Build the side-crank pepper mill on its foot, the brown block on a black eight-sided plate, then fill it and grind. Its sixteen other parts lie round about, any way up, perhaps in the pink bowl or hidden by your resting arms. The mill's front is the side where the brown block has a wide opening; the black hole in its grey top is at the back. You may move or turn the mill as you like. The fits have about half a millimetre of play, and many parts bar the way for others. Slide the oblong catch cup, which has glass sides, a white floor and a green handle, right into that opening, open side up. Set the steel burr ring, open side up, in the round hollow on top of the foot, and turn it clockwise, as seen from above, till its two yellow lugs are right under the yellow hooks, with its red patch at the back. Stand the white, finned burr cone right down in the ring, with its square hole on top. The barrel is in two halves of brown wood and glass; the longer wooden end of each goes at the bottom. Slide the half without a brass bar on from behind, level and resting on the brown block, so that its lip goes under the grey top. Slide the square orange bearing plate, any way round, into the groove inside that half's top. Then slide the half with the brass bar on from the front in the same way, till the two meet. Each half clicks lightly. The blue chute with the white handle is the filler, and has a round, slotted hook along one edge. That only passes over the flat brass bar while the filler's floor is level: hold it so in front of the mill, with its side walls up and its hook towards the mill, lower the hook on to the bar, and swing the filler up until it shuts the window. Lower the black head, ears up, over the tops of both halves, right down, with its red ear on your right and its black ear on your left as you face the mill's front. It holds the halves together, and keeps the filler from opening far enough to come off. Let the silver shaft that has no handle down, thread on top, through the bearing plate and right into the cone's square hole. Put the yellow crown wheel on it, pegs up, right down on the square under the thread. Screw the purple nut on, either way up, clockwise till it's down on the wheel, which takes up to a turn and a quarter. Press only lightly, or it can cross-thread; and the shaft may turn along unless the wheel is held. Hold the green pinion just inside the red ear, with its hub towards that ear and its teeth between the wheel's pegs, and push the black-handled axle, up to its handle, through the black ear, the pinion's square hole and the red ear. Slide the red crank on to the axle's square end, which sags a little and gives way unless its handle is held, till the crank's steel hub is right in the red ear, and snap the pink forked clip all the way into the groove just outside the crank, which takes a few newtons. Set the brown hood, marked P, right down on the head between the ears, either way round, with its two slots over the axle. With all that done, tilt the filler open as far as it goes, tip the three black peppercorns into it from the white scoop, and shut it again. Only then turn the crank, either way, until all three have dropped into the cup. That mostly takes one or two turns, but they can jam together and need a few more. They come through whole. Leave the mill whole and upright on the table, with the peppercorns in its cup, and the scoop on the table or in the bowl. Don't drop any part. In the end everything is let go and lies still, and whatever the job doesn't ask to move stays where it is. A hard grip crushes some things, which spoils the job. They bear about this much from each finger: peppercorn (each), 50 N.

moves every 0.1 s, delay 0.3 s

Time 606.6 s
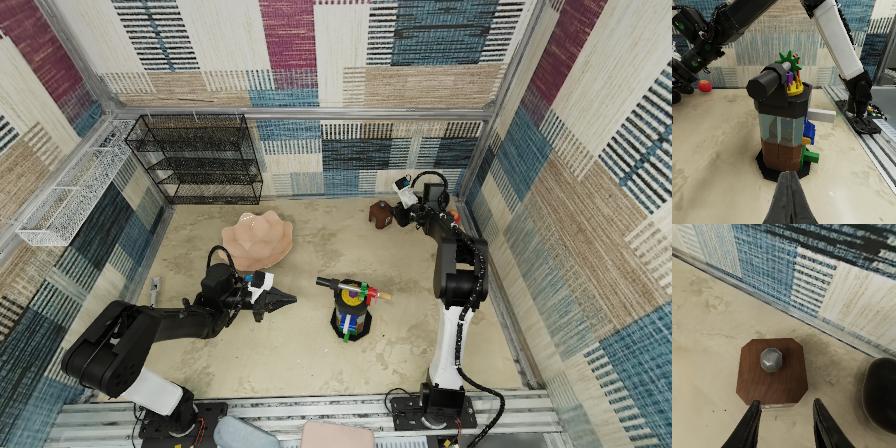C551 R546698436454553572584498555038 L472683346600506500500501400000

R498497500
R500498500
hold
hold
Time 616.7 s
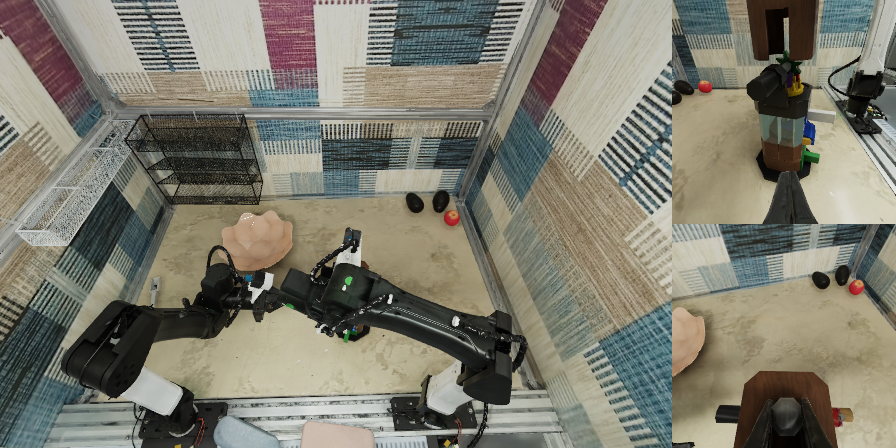C551 R507649347520553583597501476020 L472683346600506500500501400000

hold
R499502500
R499502500
R499502500
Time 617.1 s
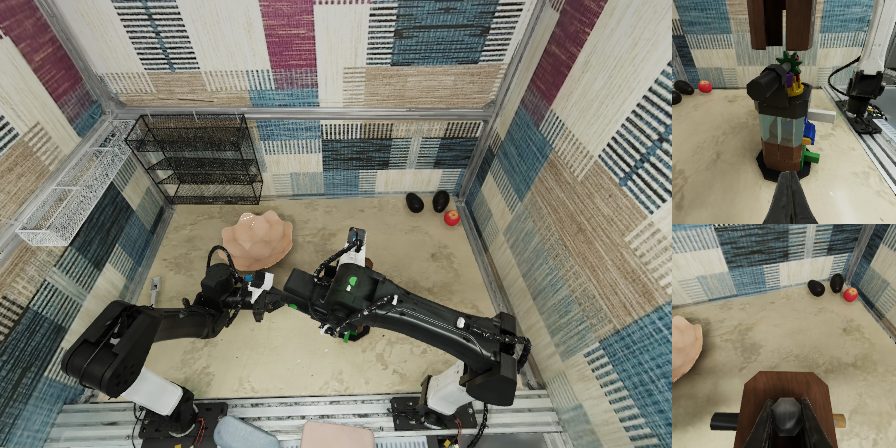C551 R509647347521549584597501475020 L472683346600506500500501400000

R499502500
R499502500
R498501500
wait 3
R498503500
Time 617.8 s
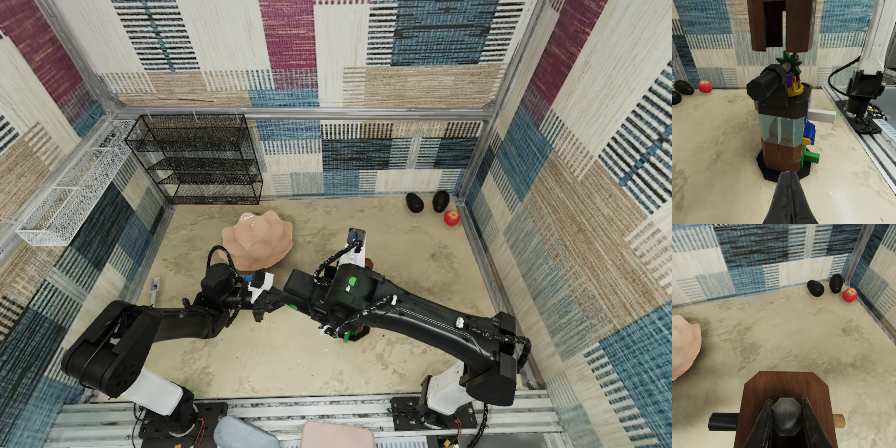C551 R509647347522549584597501475020 L472683346600506500500501400000

R498506500
R498508499499500499490
R499510499
R499506499
R500505500
R500503500
R500502500
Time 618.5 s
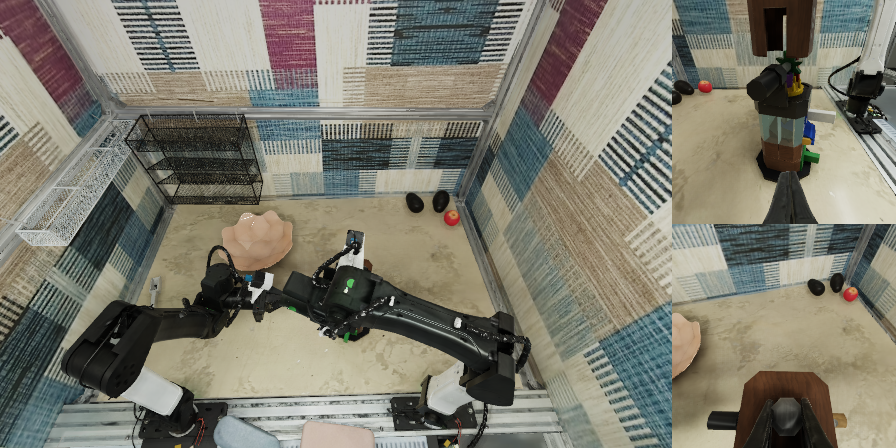C551 R508649347522549584597500475020 L472683346600506500500501400000

R500502500
hold
hold
hold
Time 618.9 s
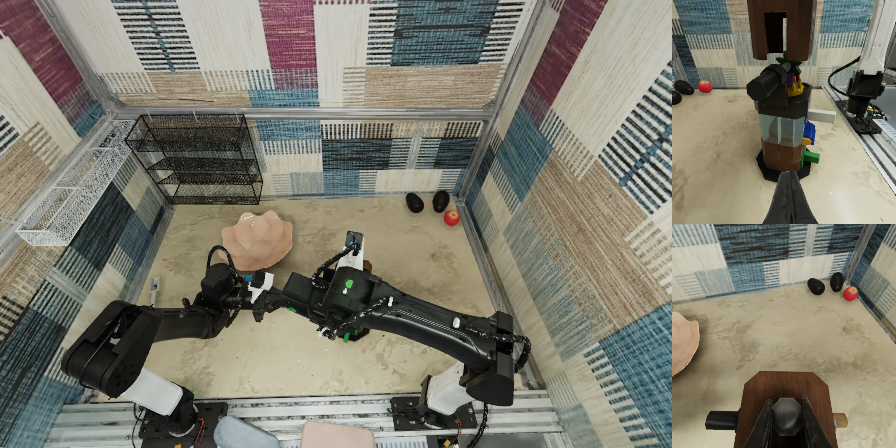C551 R508650347522550584597499475020 L472683346600506500500501400000

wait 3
R500502499
R500504499
R500506499
R500507500
R499507500
R499507500
R499507500
R499509500
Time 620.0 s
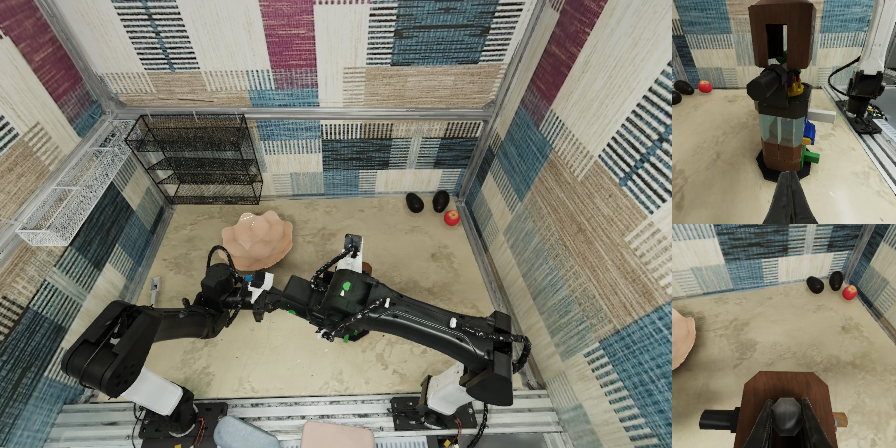C551 R508652347523550584597498475020 L472683346600506500500501400000

R498510500
R498510501
R498510501
R498510500
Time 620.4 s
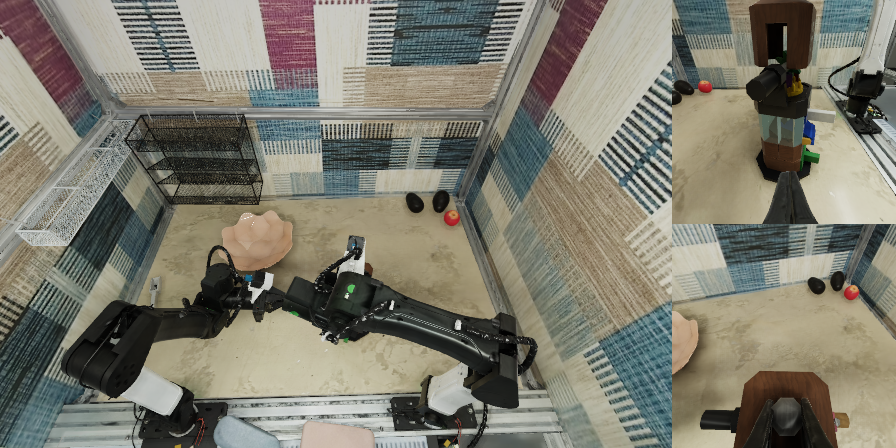C551 R509652347521549585597501475020 L472683346600506500500501400000

R497510500
R497510500
R497510500
R497510500
R497510500
R497510500
R497510500
R497510500
R497510500
R498508501
R499506502
R499504502497501500490
R499501503
R499502503
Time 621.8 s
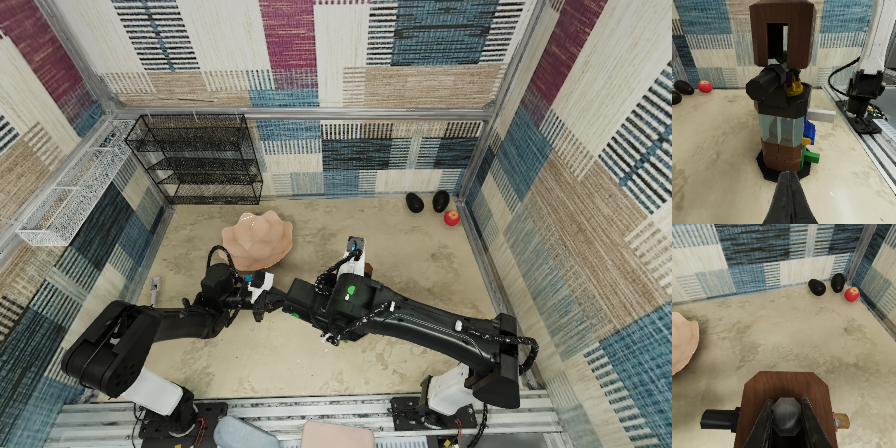C551 R509652347521548585597500476020 L472683346600506500500501400000

R498501503
R497502503
R497502503
R497503503
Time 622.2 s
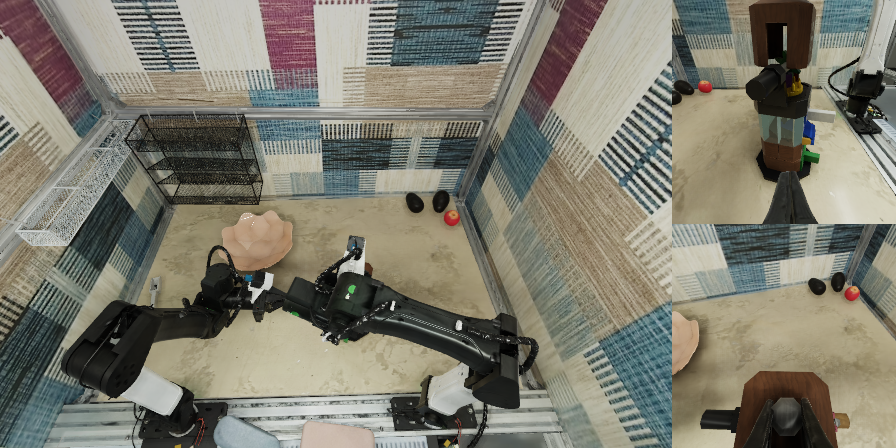C551 R509652347521548585597501475020 L472683346600506500500501400000

R497504503
R497506502
R498508502
R498509502
R498510501
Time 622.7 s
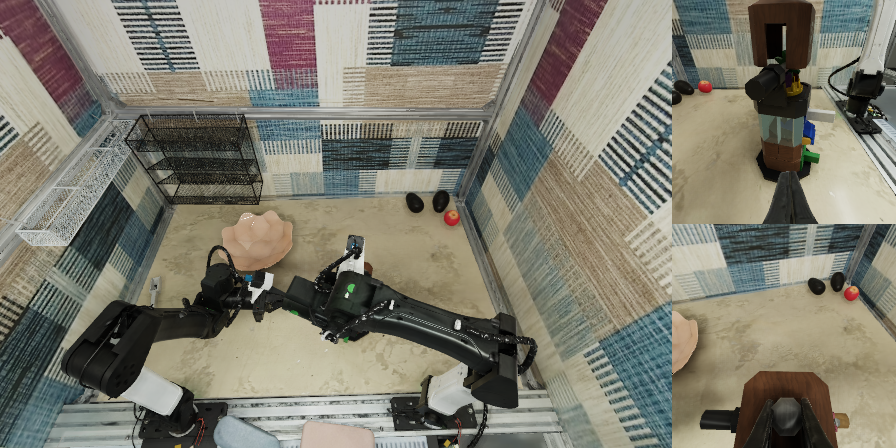C551 R509652347522549585597500475020 L472683346600506500500501400000

R498510501
R498510501
R498510501
R498510501
R498510501
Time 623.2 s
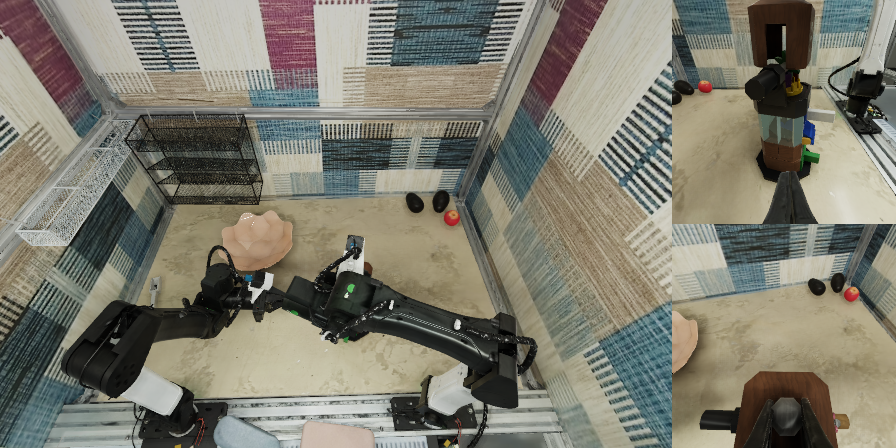C551 R509652347522548585597499476020 L472683346600506500500501400000

R498510501
R498510501
R498510501
R498510501
R498510501
R498510501
R498510501
R498510501
R498508501
R498507501
R499504501
R499501501
R499499501
R499498502
R498497502
R497497501
R497497501
R499496501
R500495501
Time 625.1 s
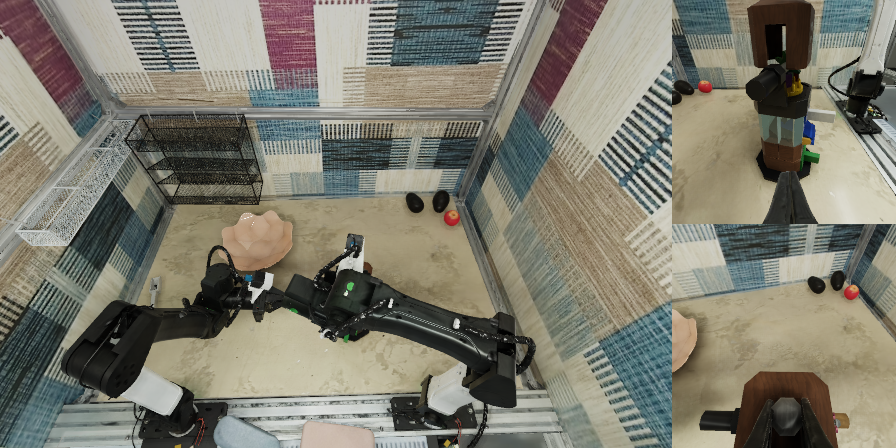C551 R508652348522550584597499475020 L472683346600506500500501400000

R500494501
R500494501502501502490
R500495501
R501497500
R501498500
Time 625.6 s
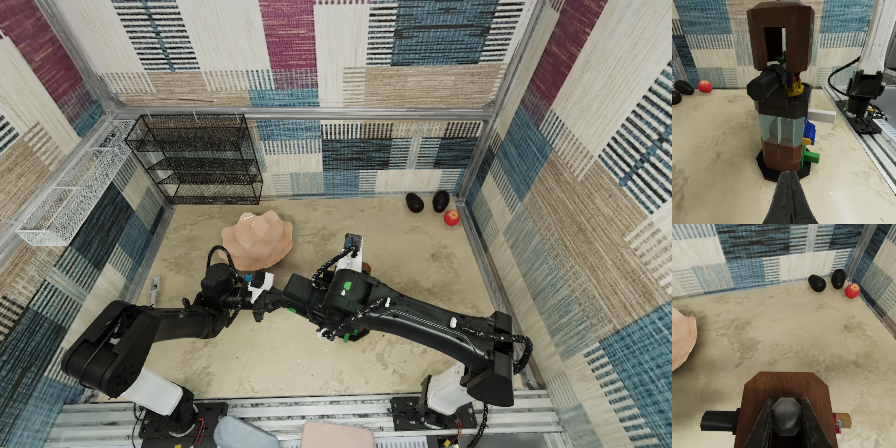C551 R508652348522550584597499475020 L472683346600506500500501400000

R501498500
R501498500
R501498500
R501498500
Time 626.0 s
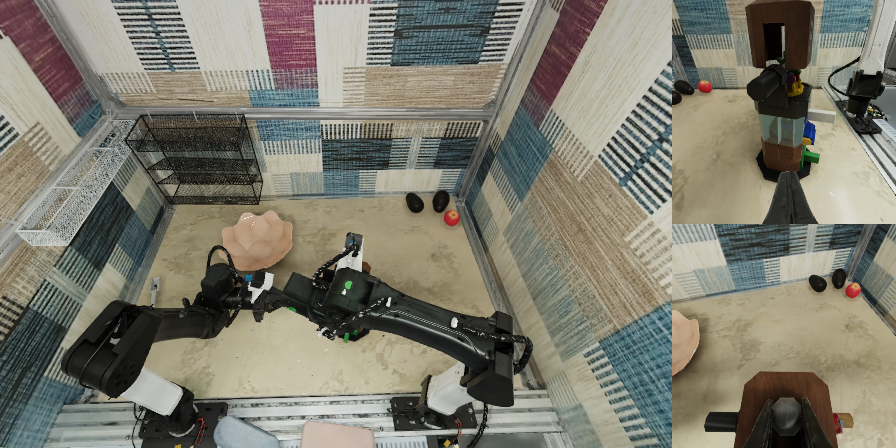C551 R508652348522550584597501475020 L472683346600506500500501400000

R501498501
R501499501
hold
hold
hold
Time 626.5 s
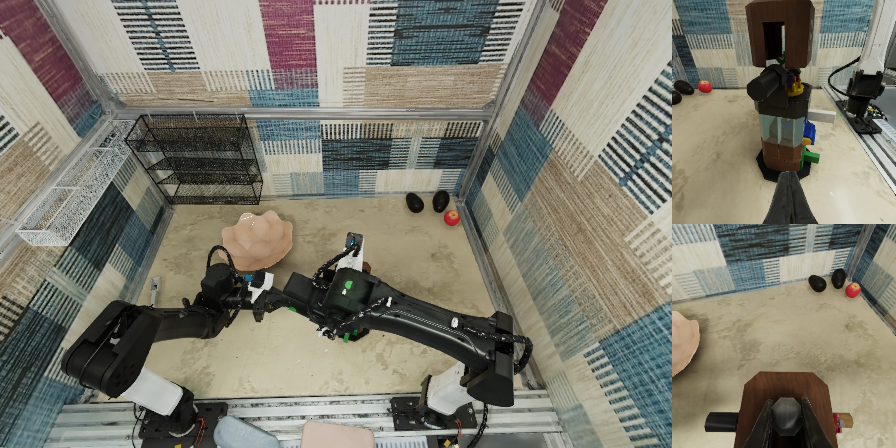C551 R508652348522550584597501474020 L472683346600506500500501400000

hold
hold
R499501499
R499502498500499500490
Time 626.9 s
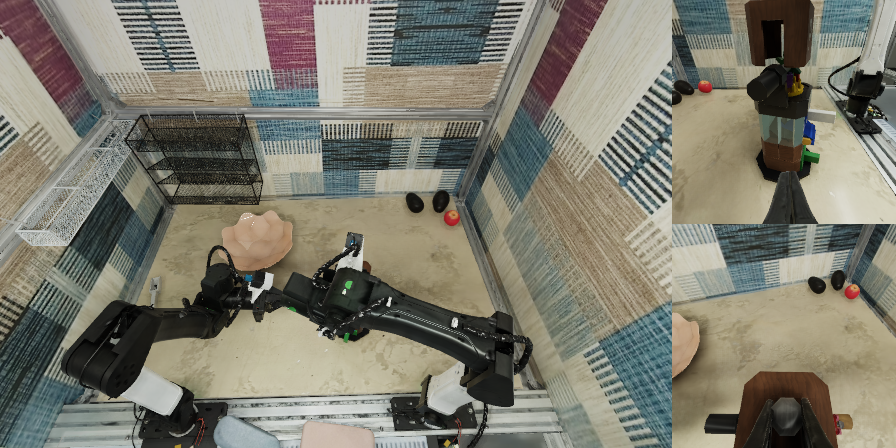C551 R508651348522549584597501474020 L472683346600506500500501400000

R499504498
R499505498
R499506498
R499506497500499500490
R499506497
R498505497
R498503497
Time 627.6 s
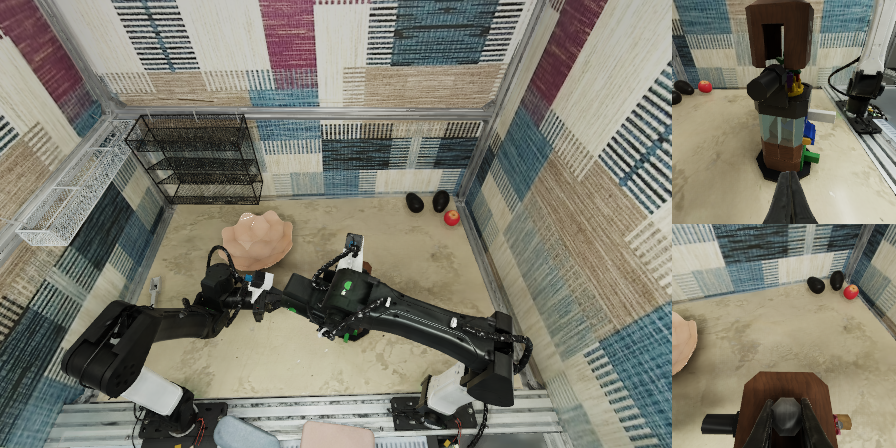C551 R508652348523549584597500474020 L472683346600506500500501400000

R499501497
R499501498
R499501498
R499501498
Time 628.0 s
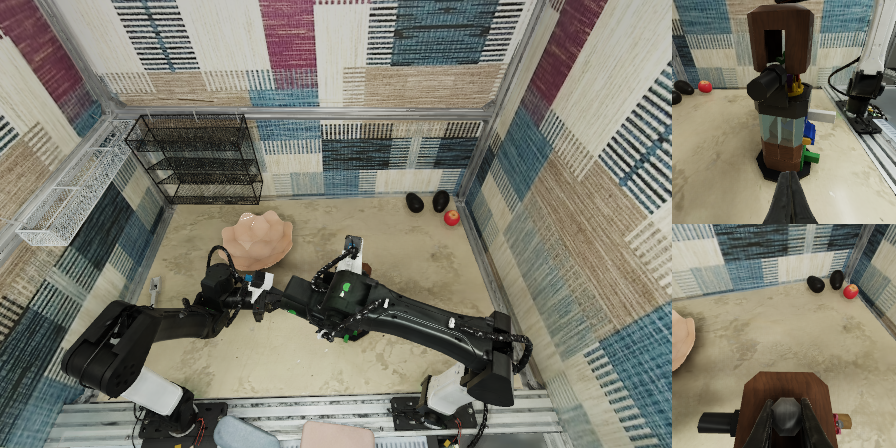C551 R508653348523549584597499474020 L472683346600506500500501400000

R499501498
hold
hold
hold
hold
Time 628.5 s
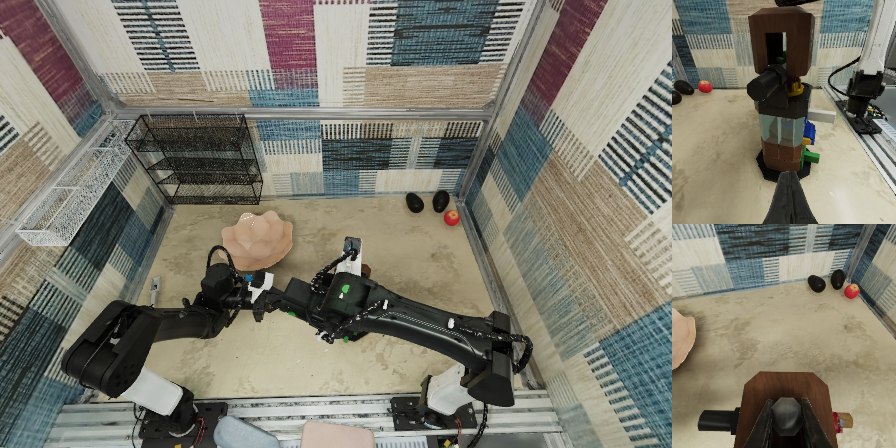C551 R508654347522549584597499475020 L472683346600506500500501400000

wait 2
R500502500
R500505500
R500508500
R499510500
R499510500
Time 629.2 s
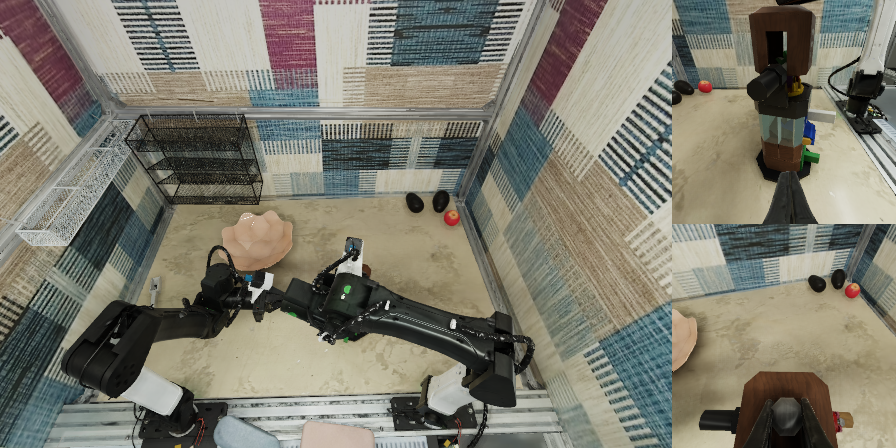C551 R508654347522549584597500475020 L472683346600506500500501400000

R499510500
R499510501
R499510501
R499509501
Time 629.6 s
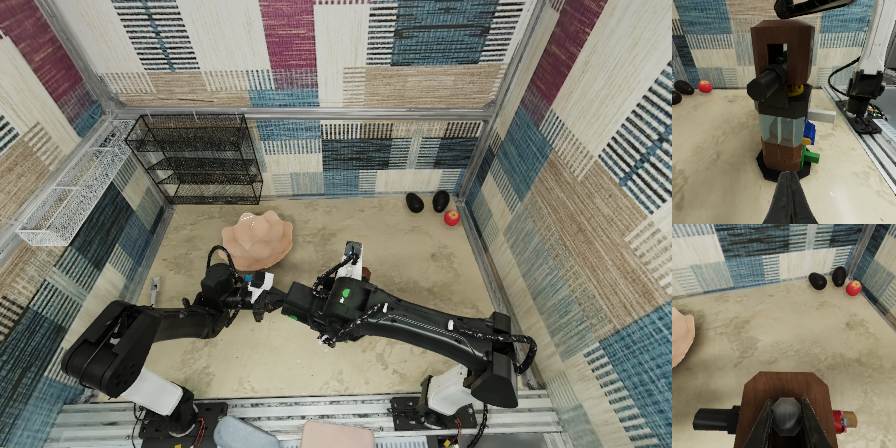C551 R508657347522549584597500475020 L472683346600506500500501400000

R499508501
R499504501
hold
hold
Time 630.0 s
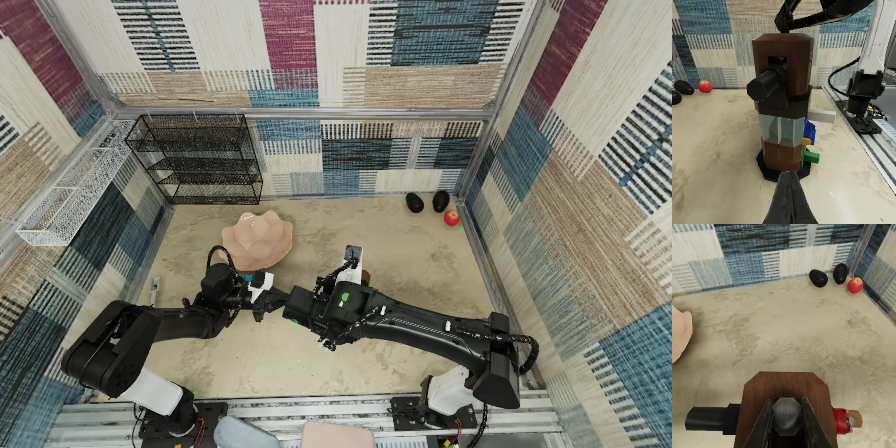C551 R508660347522549584597500475020 L472683346600506500500501400000

hold
R501501501
R501502502
R501503502
R501503502
R500505502
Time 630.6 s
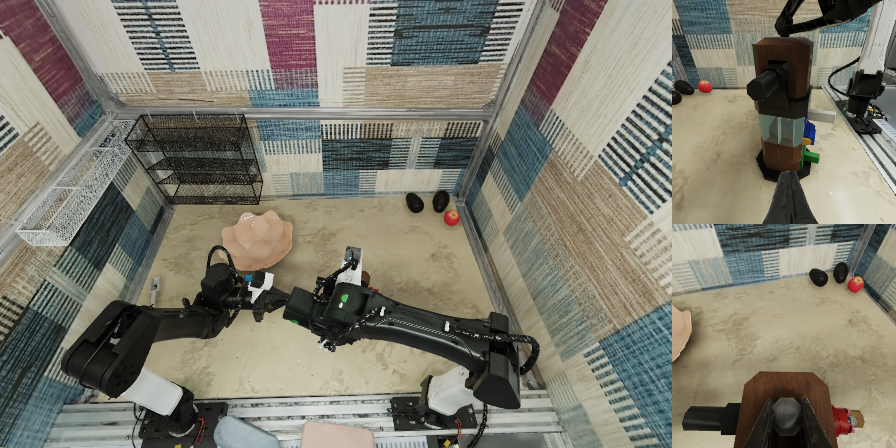C551 R508661347522549584597500475020 L472683346600506500500501400000

R500505502
R500505501
R500505501
R500505501
